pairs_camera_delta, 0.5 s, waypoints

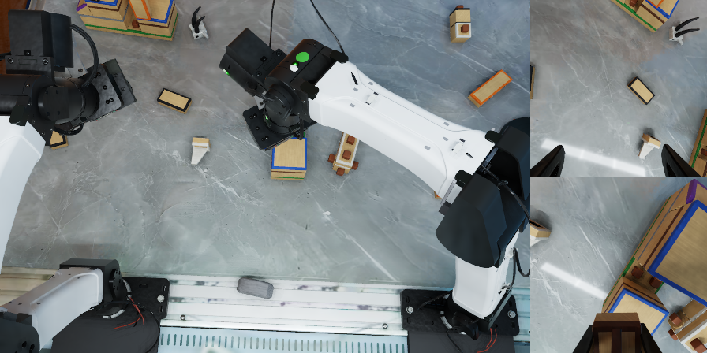R 14 -77 735, -8 14 99, 88 -45 14, 32. L -258 -126 686, 2 -20 98, 92 -38 -9, 81. Camera 792, 1 -32 -95

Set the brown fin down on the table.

R: position x=-56 y=+124 z=+10 rotation rx=+1.9 ry=-7.2 rz=-12.2 grip=-32 | L: position x=+0 y=+0 z=+0 rotation rx=-0.1 ry=+0.0 rz=+0.0 grip=+1
